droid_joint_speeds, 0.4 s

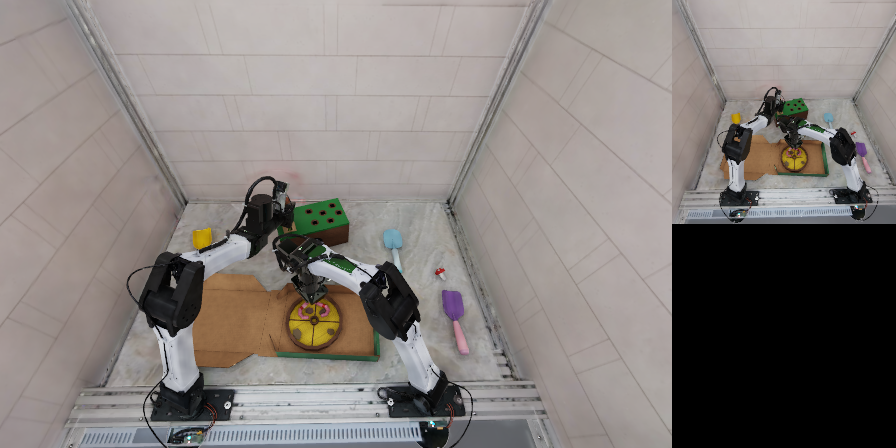R joints 48 124 101 -67 -2 98, 274 8 59, -2 3 -100, 77 63 0, 11. L joints -21 114 80 17 -1 2, 556 84 195, 89 -34 -30, 37 93 5, 30. Camera -122 -58 893, 64 -2 -77, -2 -100 1

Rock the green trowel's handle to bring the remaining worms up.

[0.01, -0.07, 0.00, -0.04, 0.02, 0.00, 0.93, 0.00, 0.00, 0.00, 0.00, 0.00, 0.00, 0.68]
